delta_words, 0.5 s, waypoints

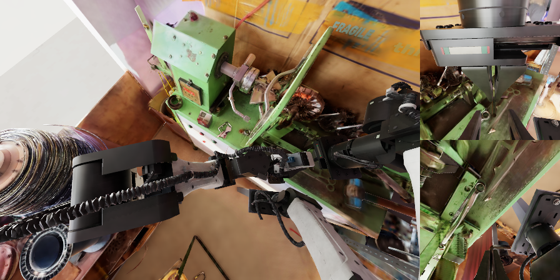R 284 417 53, -5 100 -1, 7 -1 -100, 4. L 240 413 50, 99 12 8, 8 0 -100, 31. Camera 666, -5 96 29, 100 5 0

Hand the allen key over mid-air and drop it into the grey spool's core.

R right 0 tipaway 0 close 4 L right 10 down 4 tipleft 1 close 1
